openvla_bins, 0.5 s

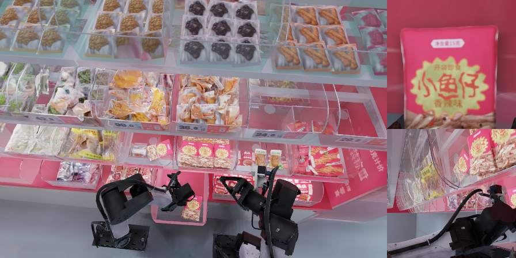R 115 189 692, -70 -33 64, 40 55 73, 91. L -102 339 1028, -6 19 98, 100 6 5, 86. Camera 1065, 2 -57 -82

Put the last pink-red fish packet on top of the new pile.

128 128 128 128 128 128 254 128 128 128 128 128 128 241
